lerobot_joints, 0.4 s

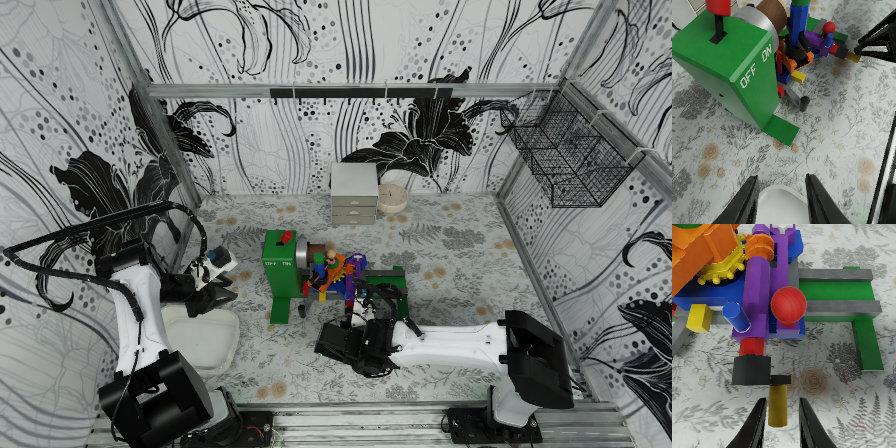R joints 74 99 67 -46 42 71, 205 -5 111, 70 -3 -72, -4 -100 0, 26. L joints 29 77 72 -88 48 93, 236 298 228, 34 -63 -70, -88 -47 0, 33. Camera -125 60 884, 64 -1 -77, -1 -100 0
{"right_j1.pos": 73.8, "right_j2.pos": 99.0, "right_j3.pos": 67.0, "right_j4.pos": -45.6, "right_j5.pos": 42.1, "right_j6.pos": 71.2, "right_grip.pos": 28, "left_j1.pos": 29.4, "left_j2.pos": 76.8, "left_j3.pos": 72.2, "left_j4.pos": -88.0, "left_j5.pos": 47.6, "left_j6.pos": 93.2, "left_grip.pos": 35}

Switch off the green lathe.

{"right_j1.pos": 73.8, "right_j2.pos": 97.9, "right_j3.pos": 67.0, "right_j4.pos": -45.6, "right_j5.pos": 42.1, "right_j6.pos": 71.2, "right_grip.pos": 26, "left_j1.pos": 29.4, "left_j2.pos": 76.8, "left_j3.pos": 72.2, "left_j4.pos": -88.0, "left_j5.pos": 47.6, "left_j6.pos": 93.2, "left_grip.pos": 34}
